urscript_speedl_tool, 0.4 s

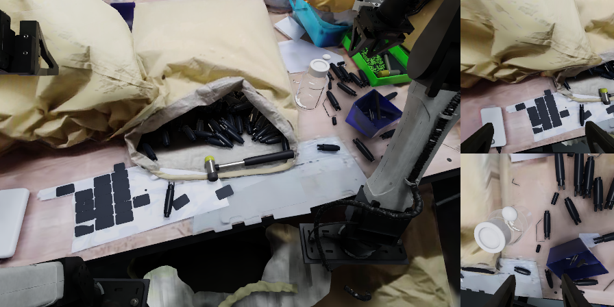R 310 376 531, -18 98 8, 97 17 16, 48. L -306 246 307, -1 87 49, 100 0 2, 94. Camera 553, 0 84 55, 100 -1 0

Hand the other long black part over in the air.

speedl(in_tool([0.008, 0.048, 0.107, 0.14, -0.19, 0.01]), a=5) # right
rq_move(123) # right
speedl(in_tool([0.000, 0.000, 0.000, 0.00, 0.00, 0.00]), a=5) # left
rq_move(0) # left
